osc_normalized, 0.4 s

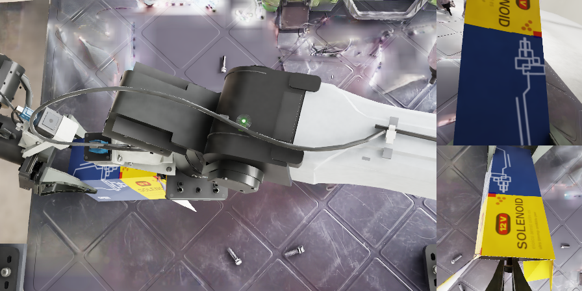R 132 47 150, 13 30 -95, 99 -1 14, 10. L 138 175 56, -30 -91 -30, -95 23 23, 56. Camera 1 -3 710, 25 1 -97, -1 -100 -1

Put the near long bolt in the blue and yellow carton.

[0.007, 0.006, -0.002, 0.000, 0.000, 0.000, 1.00, 0.000, 0.000, 0.000, 0.000, 0.000, 0.000, -0.13]
